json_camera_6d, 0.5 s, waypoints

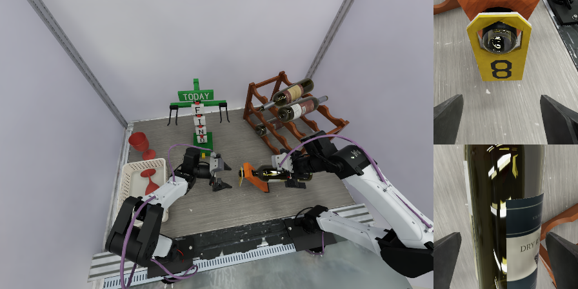R 279 111 666, -48 30 82, 0 -94 35, 87. L 56 143 723, 98 11 14, -1 84 -54, 77. Camera 824, -1 -54 -84
{"right": {"position": [0.279, 0.111, 0.666], "rotation": [-0.875, -0.172, -0.453, 0.003, -0.937, 0.350], "gripper": 0.087}, "left": {"position": [0.056, 0.143, 0.723], "rotation": [0.176, -0.534, -0.827, -0.013, 0.838, -0.545], "gripper": 0.077}}

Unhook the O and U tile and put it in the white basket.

{"right": {"position": [0.281, 0.080, 0.614], "rotation": [-0.861, -0.167, -0.480, 0.017, -0.953, 0.301], "gripper": 0.088}, "left": {"position": [0.029, 0.113, 0.743], "rotation": [0.187, -0.591, -0.785, 0.328, 0.790, -0.517], "gripper": 0.076}}
